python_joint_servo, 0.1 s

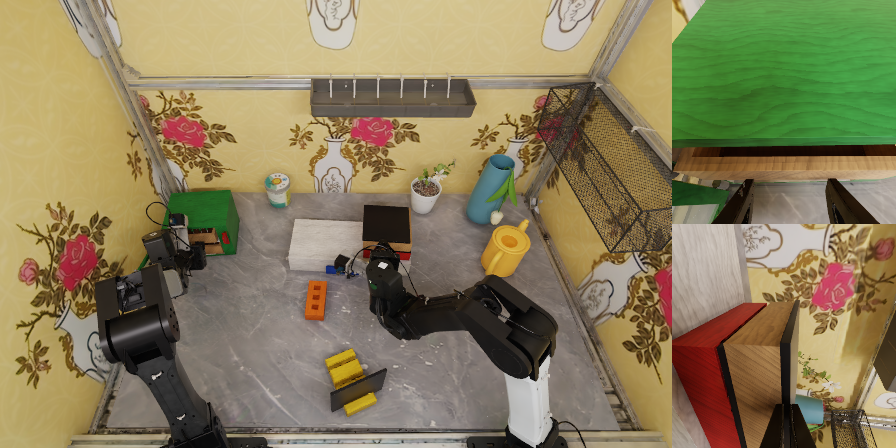R joints 44 116 55 47 48 -79, 440 -56 139, 99 -9 -15, 14 -4 99, 4. L joints 22 111 57 22 15 10, 486 454 77, 85 6 -52, 7 -100 -1, 49. Camera -130 61 894, 65 0 -76, 0 -100 0
right.servo_j([0.765, 2.020, 0.969, 0.824, 0.845, -1.372])
right.gripper.move(0.004)
left.servo_j([0.377, 1.943, 0.988, 0.385, 0.260, 0.176])
left.gripper.move(0.049)

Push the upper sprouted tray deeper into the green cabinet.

right.servo_j([0.765, 2.020, 0.969, 0.824, 0.845, -1.375])
right.gripper.move(0.003)
left.servo_j([0.368, 1.948, 1.011, 0.386, 0.262, 0.163])
left.gripper.move(0.050)
